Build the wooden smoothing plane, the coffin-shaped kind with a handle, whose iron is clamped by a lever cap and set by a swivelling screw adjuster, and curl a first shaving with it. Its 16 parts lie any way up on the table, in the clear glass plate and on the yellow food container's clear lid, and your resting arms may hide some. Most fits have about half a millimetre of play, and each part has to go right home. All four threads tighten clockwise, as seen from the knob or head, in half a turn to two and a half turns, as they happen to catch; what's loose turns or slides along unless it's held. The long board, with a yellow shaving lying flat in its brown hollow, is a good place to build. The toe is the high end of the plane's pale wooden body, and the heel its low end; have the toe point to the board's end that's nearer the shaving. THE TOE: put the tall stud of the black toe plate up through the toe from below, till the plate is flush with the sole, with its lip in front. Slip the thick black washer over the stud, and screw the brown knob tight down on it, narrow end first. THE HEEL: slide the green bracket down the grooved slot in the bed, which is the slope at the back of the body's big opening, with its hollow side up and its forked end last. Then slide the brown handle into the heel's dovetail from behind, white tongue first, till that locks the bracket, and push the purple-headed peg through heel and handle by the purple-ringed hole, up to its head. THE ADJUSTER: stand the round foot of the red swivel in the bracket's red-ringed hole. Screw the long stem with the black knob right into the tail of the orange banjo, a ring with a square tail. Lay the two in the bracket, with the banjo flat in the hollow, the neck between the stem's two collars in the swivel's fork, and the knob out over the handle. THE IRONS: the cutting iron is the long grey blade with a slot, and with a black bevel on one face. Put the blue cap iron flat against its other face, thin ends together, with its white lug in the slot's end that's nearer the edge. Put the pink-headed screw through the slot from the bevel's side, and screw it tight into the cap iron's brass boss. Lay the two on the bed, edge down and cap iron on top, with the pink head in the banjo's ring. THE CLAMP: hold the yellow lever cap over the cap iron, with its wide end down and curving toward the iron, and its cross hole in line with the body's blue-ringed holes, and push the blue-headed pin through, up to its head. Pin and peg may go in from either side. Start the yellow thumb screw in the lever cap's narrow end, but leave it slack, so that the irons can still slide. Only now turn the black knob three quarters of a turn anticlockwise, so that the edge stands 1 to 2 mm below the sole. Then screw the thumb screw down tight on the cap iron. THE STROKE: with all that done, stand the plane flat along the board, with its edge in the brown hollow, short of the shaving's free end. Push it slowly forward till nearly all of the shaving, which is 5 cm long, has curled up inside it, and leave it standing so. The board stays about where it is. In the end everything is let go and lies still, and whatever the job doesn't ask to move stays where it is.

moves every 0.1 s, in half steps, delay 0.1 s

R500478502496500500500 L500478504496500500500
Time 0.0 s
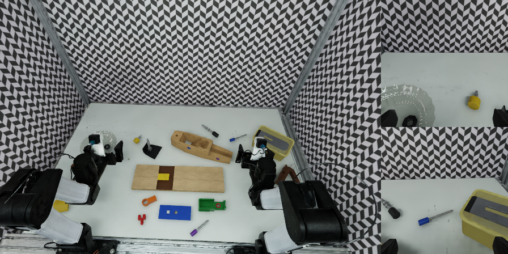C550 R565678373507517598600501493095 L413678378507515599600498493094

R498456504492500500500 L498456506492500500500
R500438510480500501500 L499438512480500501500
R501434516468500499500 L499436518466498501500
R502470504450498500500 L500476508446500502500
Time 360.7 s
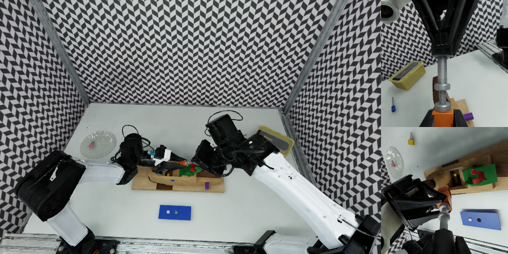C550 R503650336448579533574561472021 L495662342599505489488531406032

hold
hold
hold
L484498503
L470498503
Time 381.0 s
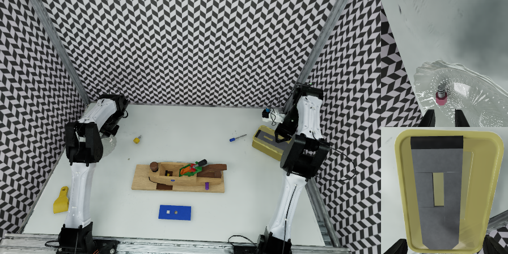C550 R600682388492600505558500581075 L387697399434575492575564486021

L500500496
hold
L504498502
L504498502
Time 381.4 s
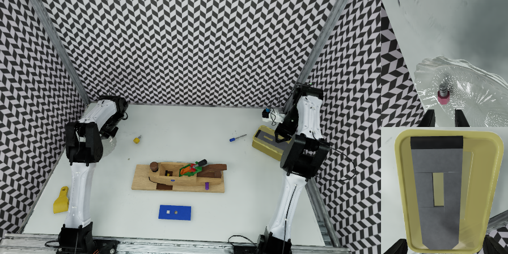C550 R600682388493600505558500581075 L387698398433574491574566485021

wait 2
R496508498500500502492 L496500500501502484500
R494516494498500502492 L490500500503502470500
R492518494 L490498502506504458500
R492504500 L486482509512504449500
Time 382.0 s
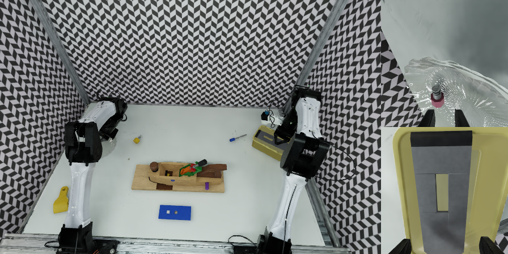C550 R599688386490600500558506581068 L385702396439578487579559482021

R494492508510500498500 L493470516518508447500
R497484512512500497500 L501468520520510445500
R497482514512500497500 L507476520518512443500
R495486512510500498500 L507482520518512443500
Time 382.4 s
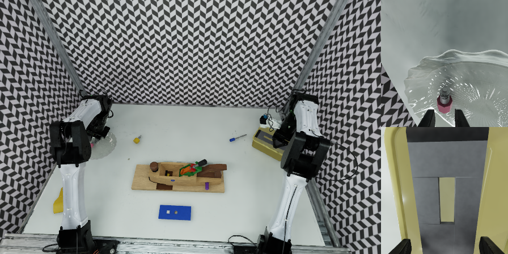C550 R599691386491600500559505581068 L381700395458590489590540485021

R494490510510500498500 L507482518516512443500
R494494508508500498500 L507478518518512443500
R494492508508500500500 L513472521518512457500
R494496508506500500500 L513466523520512457500
